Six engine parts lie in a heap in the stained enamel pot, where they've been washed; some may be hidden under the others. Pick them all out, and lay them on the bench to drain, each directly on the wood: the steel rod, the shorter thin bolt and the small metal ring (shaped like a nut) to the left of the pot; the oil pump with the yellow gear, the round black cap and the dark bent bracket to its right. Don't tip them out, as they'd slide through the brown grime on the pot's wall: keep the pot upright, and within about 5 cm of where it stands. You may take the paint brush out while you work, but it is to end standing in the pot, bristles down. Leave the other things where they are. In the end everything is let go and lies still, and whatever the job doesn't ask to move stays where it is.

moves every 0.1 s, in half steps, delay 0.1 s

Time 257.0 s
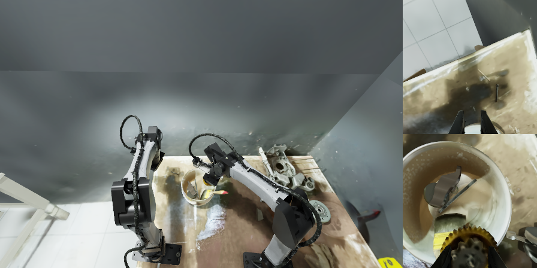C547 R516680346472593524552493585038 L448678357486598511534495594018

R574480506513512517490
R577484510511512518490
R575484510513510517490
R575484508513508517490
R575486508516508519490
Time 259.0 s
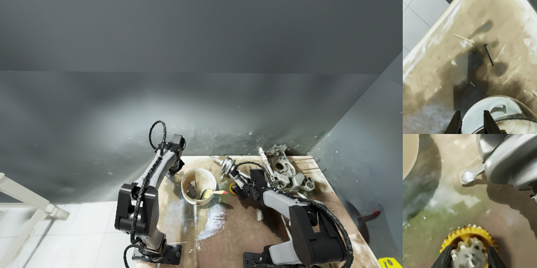C547 R551707347461578549573494568038 L473683352487598517572497569024

R501508502497504505516 L580490496515550510500
R505480495497504505515 L576492498515548510500
R511450489495504504500 L574490498515546510500
R511444487497504503500 L552490500513534509500
R513422494 L546490500512530507500
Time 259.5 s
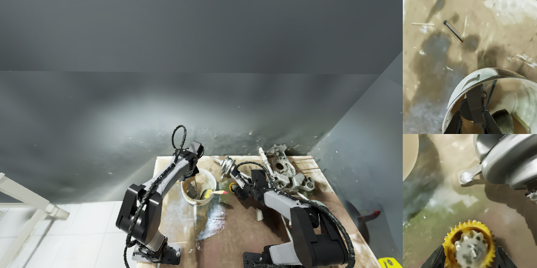C547 R553701347461577550574494567052 L491685349490596526591498541024

R517418495 L544492500512530507500
R523418492495500504500 L547494497510530507500
R516436491 L539494498508524506500
R511448487494496502500 L524504504508518506492
R508458483492494500500 L513514509508512506492
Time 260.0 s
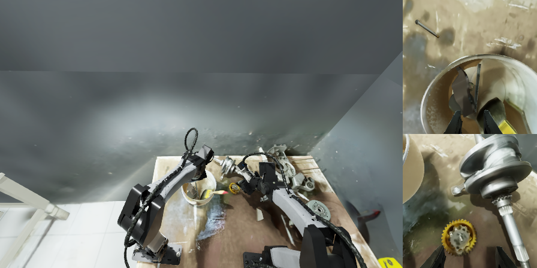C547 R556690348461577551576495565052 L498685348493595530596499528022

R509454489496496501500 L511522509505510505495
R509452493 L512522507505508505500
R506458492 L512516507505508503500
R504462493 L510510507507508502500
R505464495 L508508508505506503500
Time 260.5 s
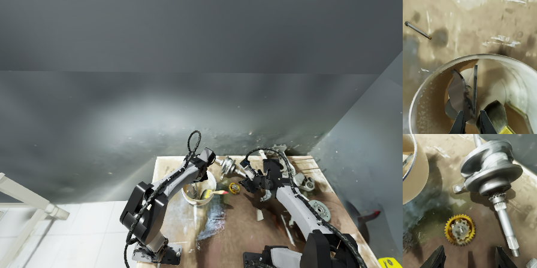C547 R558684347461578549576497565052 L499689349493595531597500524017

R503464497 L508510506505506503500
R503464497 L509510504505506503500
R504464499 L509510504505506503500
R502468499 L507506502505506503500
R500474500 L505502505505504503500
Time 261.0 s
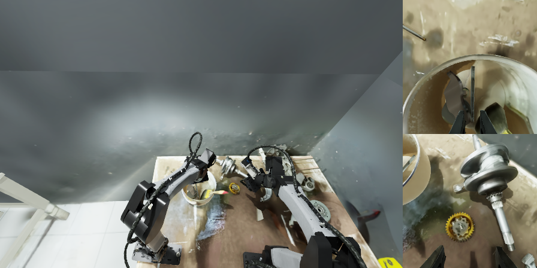C547 R560681347461578548575497566052 L500691349493595531598500522017

R498478499 L503500503503504503500
R499478498 L503498503
R498478501
R498478501 L502498501
R499480502 L502496501
